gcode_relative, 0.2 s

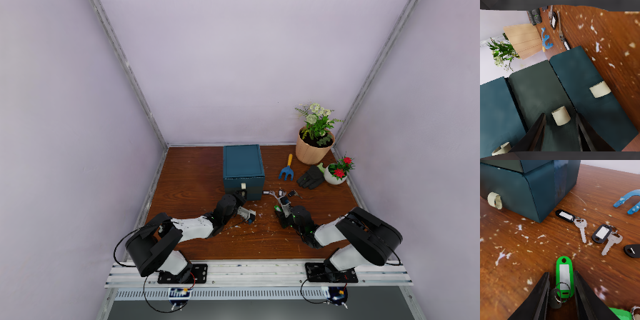R 270 -131 15, 72 42 -55, 51 -86 1, 30. L 312 55 105, 80 -47 -37, -12 48 -87, 45. Camera -115 65 867, 65 0 -76, 0 -100 -1

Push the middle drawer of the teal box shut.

T1 G91 G1 X0.0 Y0.0 Z0.0 A0.0 B0.0 C0.0 S26.8
T2 G91 G1 X-0.3 Y0.3 Z-0.1 A0.0 B0.0 C0.0 S46.2
